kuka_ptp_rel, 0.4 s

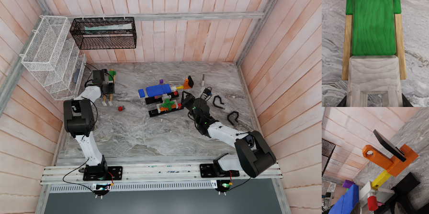R joints 27 76 30 33 11 60, 372 -146 174, 93 27 -24, -4 -57 -82, 39. L joints 3 114 79 -17 1 2, 510 322 61, 60 1 -80, 1 -100 -1, 54. Camera -148 -5 966, 49 0 -87, -2 -100 -1

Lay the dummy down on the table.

R: PTP_REL {A1 2.95, A2 -10.88, A3 -0.30, A4 2.79, A5 -3.92, A6 5.71}
R: GRIP(66.3)
L: PTP_REL {A1 -2.95, A2 -12.81, A3 -4.64, A4 -7.33, A5 9.04, A6 -1.86}
L: GRIP(12.2)
